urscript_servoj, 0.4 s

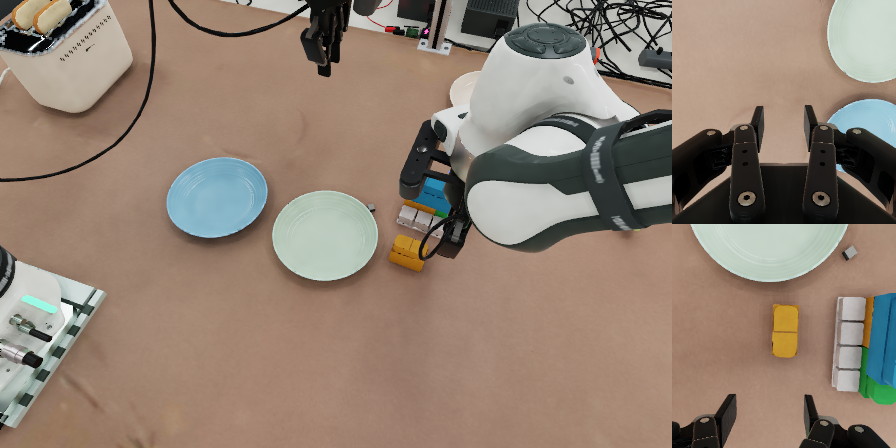R joints 44 4 8 -140 -1 145 -32, 299 -133 133, 1 3 -100, 100 -8 0, 58. L joints -2 17 -39 -105 12 119 49, 485 131 266, 1 -1 -100, -99 10 -1, 37. Camera -98 -70 719, 52 17 -84, 31 -95 0
servoj([0.7661, 0.0672, 0.1458, -2.4397, -0.0210, 2.5383, -0.5657]) # right
rq_move(89) # right
servoj([-0.0436, 0.3011, -0.6869, -1.8257, 0.2060, 2.0746, 0.8548]) # left
rq_move(149) # left

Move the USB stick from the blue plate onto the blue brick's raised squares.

servoj([0.8160, 0.2632, 0.1397, -2.2138, -0.0882, 2.4701, -0.4597]) # right
rq_move(88) # right
servoj([0.0505, 0.1509, -0.6950, -1.8902, 0.0950, 2.0132, 0.9730]) # left
rq_move(151) # left
